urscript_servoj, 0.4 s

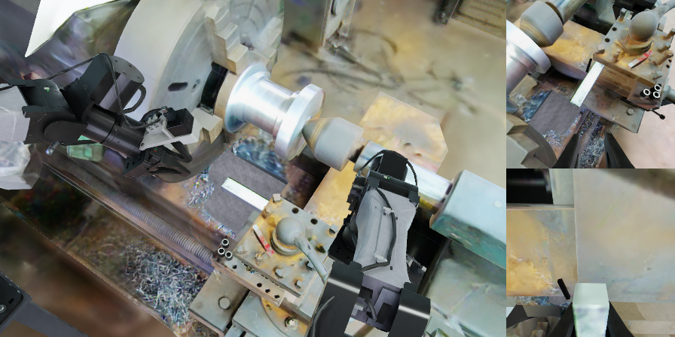R joints 12 127 95 -57 -2 100, 411 -216 130, 1 4 -100, -100 -2 -1, 26. L joints -22 90 58 -18 28 28, 347 90 255, 36 -64 -68, -87 -49 0, 25. Camera 81 -231 925, 42 28 -86, 56 -83 0
servoj([0.2014, 2.2147, 1.6650, -0.9962, -0.0280, 1.7461]) # right
rq_move(183) # right
servoj([-0.3852, 1.5693, 1.0205, -0.3105, 0.4820, 0.4840]) # left
rq_move(186) # left

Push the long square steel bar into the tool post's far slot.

servoj([0.2072, 2.2263, 1.6602, -0.9812, -0.0268, 1.7516]) # right
rq_move(115) # right
rq_move(183) # left
